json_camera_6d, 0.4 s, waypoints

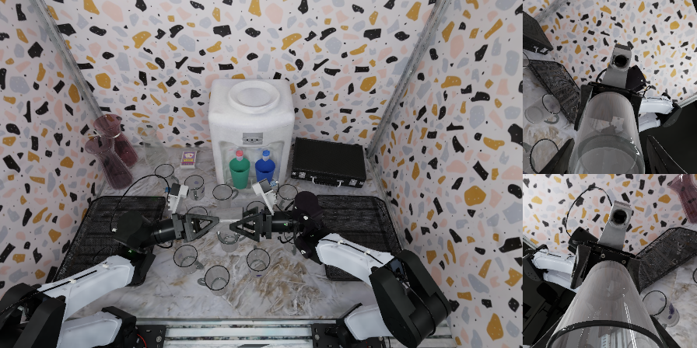R -65 125 697, -100 0 -4, -4 -7 100, 70. L -119 122 691, 97 -24 9, 4 -20 -98, 68. Camera 872, 4 -65 -76
{"right": {"position": [-0.065, 0.125, 0.697], "rotation": [0.003, -0.997, -0.073, -0.038, -0.073, 0.997], "gripper": 0.070}, "left": {"position": [-0.119, 0.122, 0.691], "rotation": [-0.254, -0.950, 0.182, 0.041, -0.199, -0.979], "gripper": 0.068}}

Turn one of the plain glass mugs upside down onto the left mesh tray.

{"right": {"position": [-0.064, 0.125, 0.699], "rotation": [0.012, -0.998, -0.066, -0.029, -0.066, 0.997], "gripper": 0.057}, "left": {"position": [-0.119, 0.122, 0.694], "rotation": [-0.256, -0.950, 0.176, 0.049, -0.195, -0.980], "gripper": 0.045}}
